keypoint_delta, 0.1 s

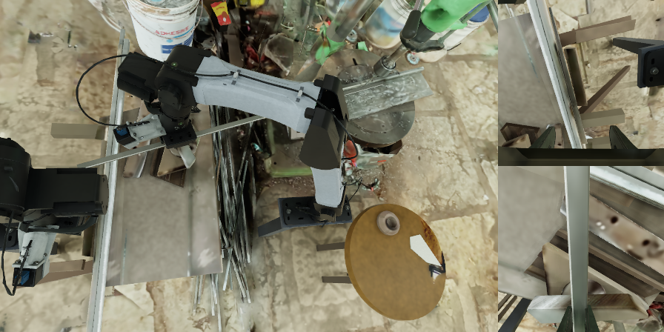R -17 648 280, -6 100 -7, -41 4 91, 13. L -192 612 92, -1 100 1, -100 -1 8, 57. Camera 747, 24 91 33, 97 -25 0

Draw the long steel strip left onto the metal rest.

R487495496489501515500499491 L500500500495500500504501500
